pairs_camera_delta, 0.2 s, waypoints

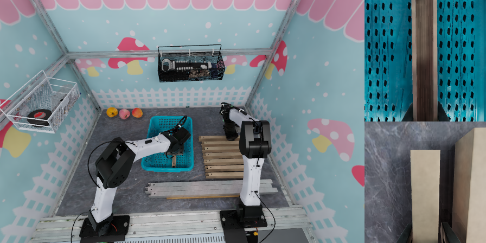R 312 106 931, 30 63 72, 3 75 -67, 31. L -44 170 867, -1 29 96, 100 2 0, 20. Camera 795, 1 -66 -76

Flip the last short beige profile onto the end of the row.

R: position x=+0 y=-4 z=-3 rotation rx=+0.3 ry=+0.3 rz=-0.1 grip=+1 | L: position x=+0 y=+0 z=+0 rotation rx=+0.0 ry=+0.0 rz=-0.1 grip=-20
